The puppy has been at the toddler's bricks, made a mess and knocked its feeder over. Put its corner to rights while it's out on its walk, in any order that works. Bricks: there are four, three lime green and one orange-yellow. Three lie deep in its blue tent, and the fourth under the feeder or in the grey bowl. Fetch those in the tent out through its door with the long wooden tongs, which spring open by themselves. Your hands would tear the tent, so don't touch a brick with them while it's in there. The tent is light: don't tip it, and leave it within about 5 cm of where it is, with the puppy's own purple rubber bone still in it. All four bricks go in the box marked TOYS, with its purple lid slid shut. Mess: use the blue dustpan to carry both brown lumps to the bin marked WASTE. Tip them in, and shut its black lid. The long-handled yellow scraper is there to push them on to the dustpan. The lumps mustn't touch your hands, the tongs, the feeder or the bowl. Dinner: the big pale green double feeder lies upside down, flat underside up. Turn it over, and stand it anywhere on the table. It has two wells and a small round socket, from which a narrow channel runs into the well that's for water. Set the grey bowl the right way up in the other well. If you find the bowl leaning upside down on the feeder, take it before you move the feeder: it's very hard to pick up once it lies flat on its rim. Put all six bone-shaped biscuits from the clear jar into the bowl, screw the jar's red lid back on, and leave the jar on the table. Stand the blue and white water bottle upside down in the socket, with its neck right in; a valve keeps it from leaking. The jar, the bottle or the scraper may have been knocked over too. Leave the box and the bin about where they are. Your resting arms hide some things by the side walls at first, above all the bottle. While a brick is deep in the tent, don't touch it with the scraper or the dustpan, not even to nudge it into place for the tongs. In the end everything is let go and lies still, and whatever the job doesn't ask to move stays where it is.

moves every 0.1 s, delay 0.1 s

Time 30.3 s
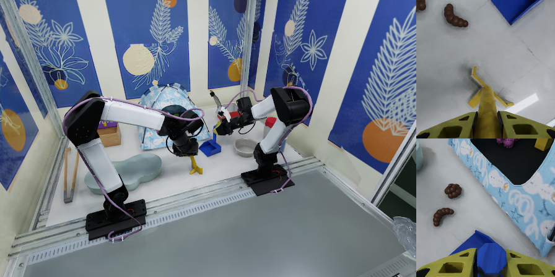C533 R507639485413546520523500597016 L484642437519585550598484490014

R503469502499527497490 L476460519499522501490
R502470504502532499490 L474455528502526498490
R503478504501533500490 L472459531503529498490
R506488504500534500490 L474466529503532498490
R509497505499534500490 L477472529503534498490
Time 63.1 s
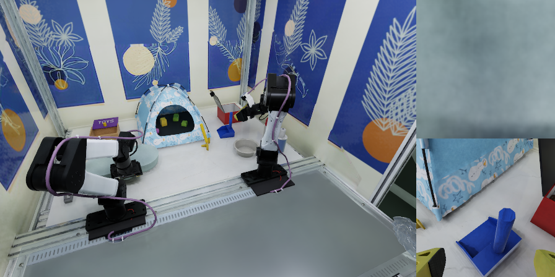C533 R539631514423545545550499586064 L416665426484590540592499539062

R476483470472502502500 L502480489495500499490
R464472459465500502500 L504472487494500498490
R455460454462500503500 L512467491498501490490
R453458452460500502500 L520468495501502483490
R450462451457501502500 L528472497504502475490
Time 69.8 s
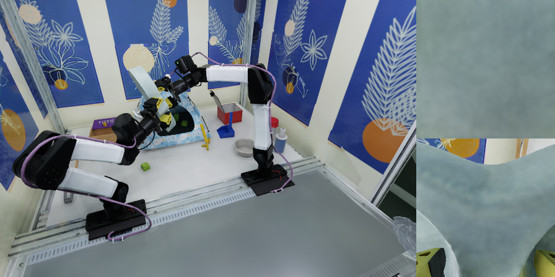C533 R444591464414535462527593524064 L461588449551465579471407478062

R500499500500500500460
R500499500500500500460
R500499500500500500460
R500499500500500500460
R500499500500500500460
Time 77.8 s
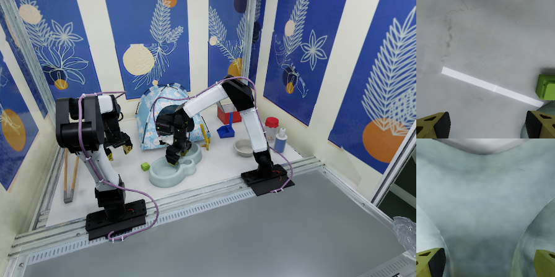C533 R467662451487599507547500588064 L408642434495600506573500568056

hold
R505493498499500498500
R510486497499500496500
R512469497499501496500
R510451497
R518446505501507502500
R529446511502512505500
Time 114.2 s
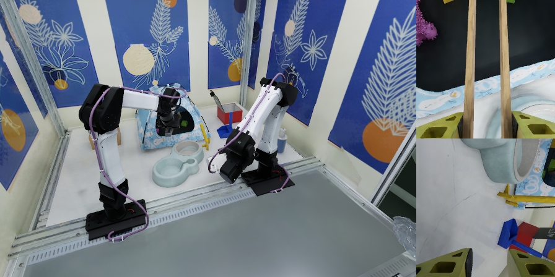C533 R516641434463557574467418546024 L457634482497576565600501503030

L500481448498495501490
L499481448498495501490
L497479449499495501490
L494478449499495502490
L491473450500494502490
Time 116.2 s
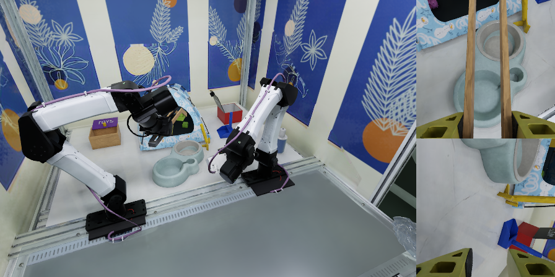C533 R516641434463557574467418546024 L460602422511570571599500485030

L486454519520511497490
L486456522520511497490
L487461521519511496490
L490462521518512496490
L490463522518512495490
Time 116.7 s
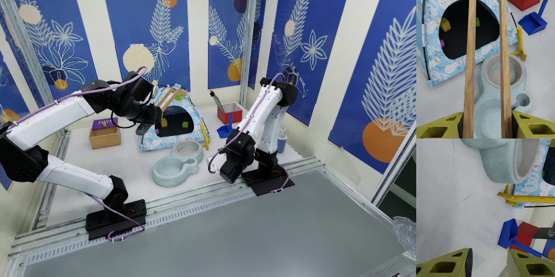C533 R516641434463557574467418546024 L452591429520556581597501475030

L491463523518512494490
L489464524518511494490
L489463524519511494490
L487463526519509494490
L485463527520508495490
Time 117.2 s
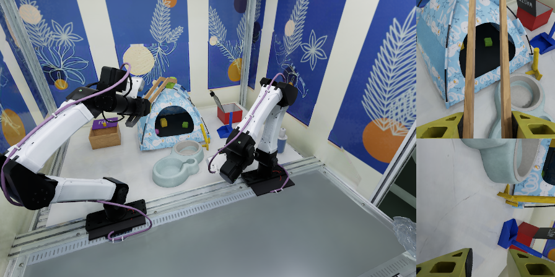C533 R516641434463557574467418546024 L440587441521547586597501476030

L483465527520506496490
L481467526520505497490
L478473524519503498490
L474479523517502500490
L469486517516500501490
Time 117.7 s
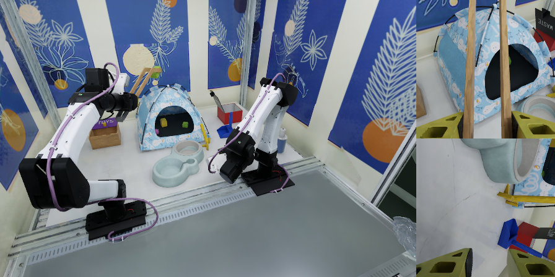C533 R516641434463557574467418546024 L426586451516537591599498483030

L466489512515499502490
L462499504513497503490
L460505498512496505490
L458514492509496506490
L458518488508496507490
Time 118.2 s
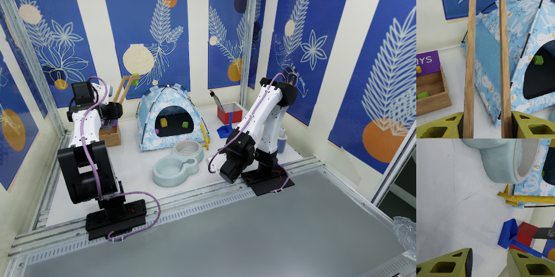C533 R516641434463557574467418546024 L406598454504537593600495497030

L461520484505499509490
L465524482503501509490
L469527480500504509490
L472533479497506508490
L475531479496507508490
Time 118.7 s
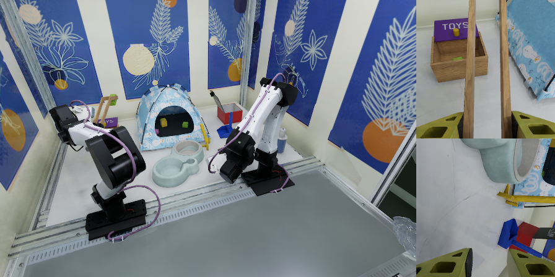C533 R516641434463557574467418546024 L385617444492544590599496511030

L478530480495508507490
L484526483497507505490
L487523487499507504490
L495517494503506503490
L498513501507506504490
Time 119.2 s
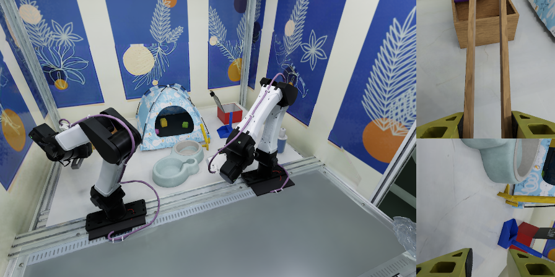C533 R516641434463557574467418546024 L373633435490553584599500512030

L501509505509506505490
L499506507511505506490
L498504507511504506490
L498503507511504506490
L498500507510504504490
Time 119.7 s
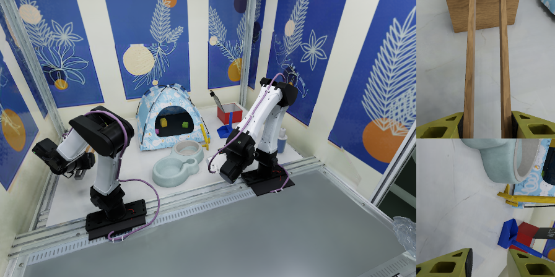C533 R516641434463557574467418546024 L374644434491551586599499511030

L498498506509503503490
L499495505508503502490
L501494505507503501490
L501491505506503501490
L502489505506503500490
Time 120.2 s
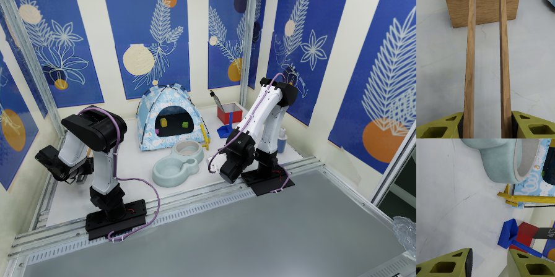C533 R516641434463557574467418546024 L374649434491548587599500510030

L502488505506503500490
L502488505506503500490
L502489504505503500490
L503489504505503500490
L502490503504502500490
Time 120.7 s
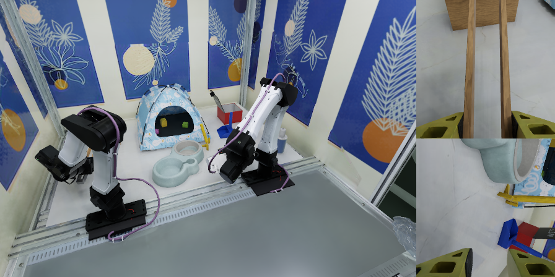C533 R516641434463557574467418546024 L374648434492547588600500509030

L501492503503501500490
L499493502
L498494501
L498495501
L498496501
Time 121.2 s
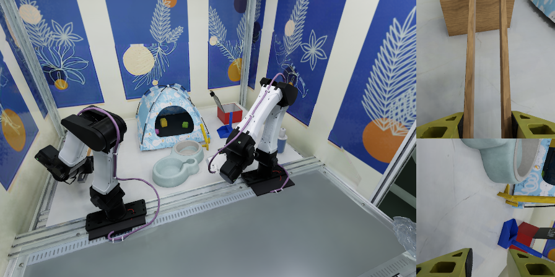C533 R516641434463557574467418546024 L375647435494544589600498508030

L498497500
L498499500
L498499500
hold
hold
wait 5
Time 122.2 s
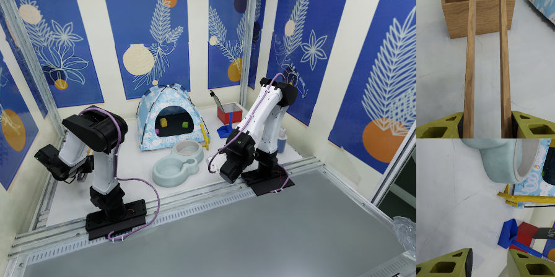C533 R516641434463557574467418546024 L375646435493544590600499508030

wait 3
L498502501501500502490
L496503502501500504490
L495510503502499504490
L496518503502499503490
L500527502
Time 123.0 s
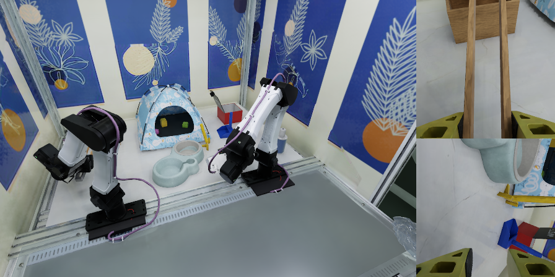C533 R516641434463557574467418546024 L373645436492542590600503508030

L505530502
L506527503500499500490
L505524504500499500490
L506520505499499499490
L508519504
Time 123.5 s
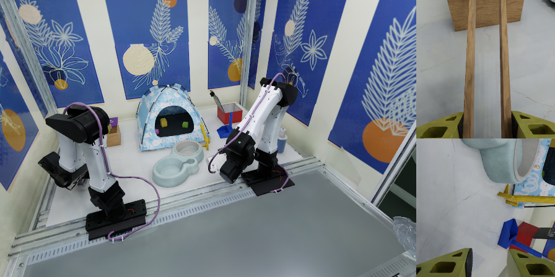C533 R516641434463557574467418546024 L372655436491542590600502509030

L510516502499500498490
L511516500498500496490
L510514499498500496490
L512513498498500495490
L512513498498500495490
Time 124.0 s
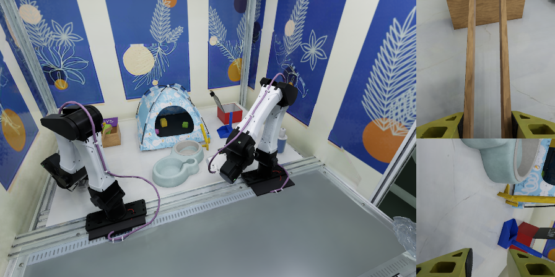C533 R516641434463557574467418546024 L371657438490541591600504509030

L512513498498500495490
L512513498498500495514
L512513498498500495500
L511511498498500496500
L507507499498499498490
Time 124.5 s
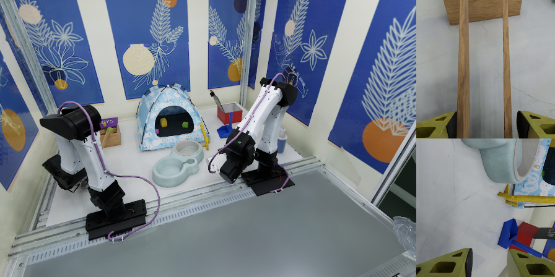C533 R516641434463557574467418546024 L373658438492542590600501509043

L503504499498499499490
L501503499499499499494
L500503498
L500503498
L500503498
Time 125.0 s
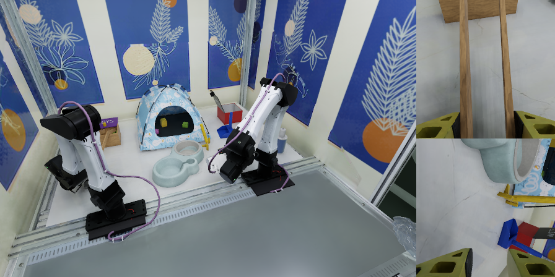C533 R516641434463557574467418546024 L374659438492542590600501508036

L500503498499499499507
L500503498
L500503498
L501503499
L501503499
L501503499
L500503498
L501503499
L501503499
L501503499
L501503499
L501499499500500499500
L502496499502500499500
L504493497504500498500
L507491495506500496500
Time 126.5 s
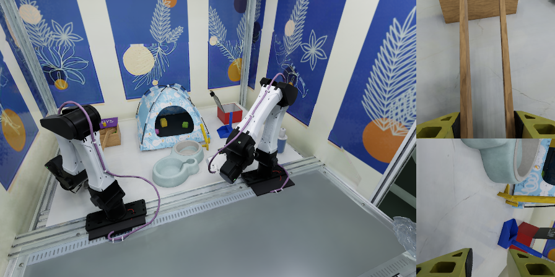C533 R516641434463557574467418546024 L375659438492542591600501509036

L509487493504500494500
L510483492502501493500
L509475494500502494500
L507468497500503497500
L501461500500504500500
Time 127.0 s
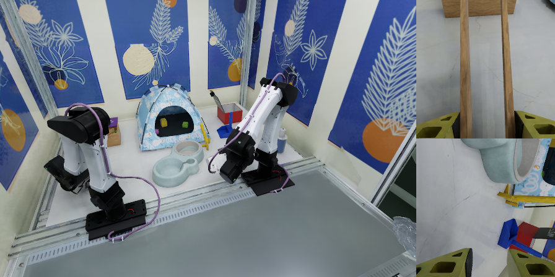C533 R516641434463557574467418546024 L377657434492543590599493513036

L495456503501504504500
L492457504502504506500
L493461504503504507500
L493466504504503508500
L492467505505503510500
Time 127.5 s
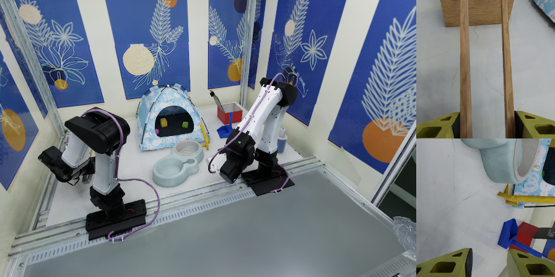C533 R516641434463557574467418546024 L377649434493547588599492512036

L491468505506503510500
L490468506507504510500
L490469506507504510500
L490470507507504511500
L491470507507504511500
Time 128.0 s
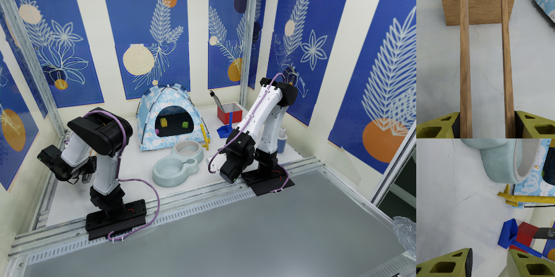C533 R516641434463557574467418546024 L377648433493548587599491513036

L491470507507504511500
L493473506507504509500
L497481505505504506500
L501491503503503503500
L502496502
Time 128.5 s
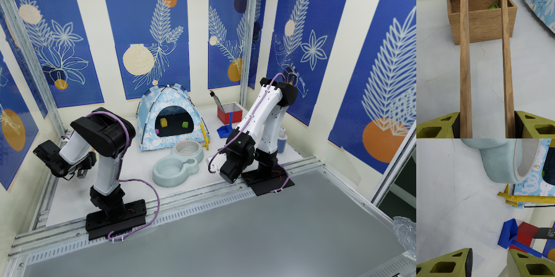C533 R516641434463557574467418546024 L375641435491543590599499510036

L501498501
hold
hold
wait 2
L504494502499498497500
L509488504499496494500
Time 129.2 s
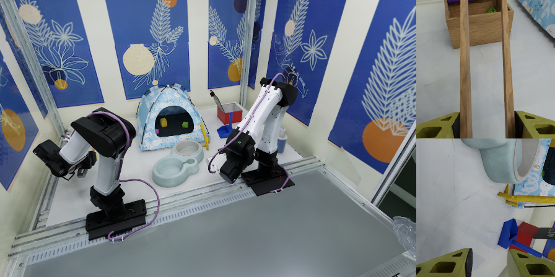C533 R516641434463557574467418546024 L375640435492542591600500509036

L516469510499495495500
L521456515499495495500
L524447517499495497500
L523446517499494496500
L526452515498495495500
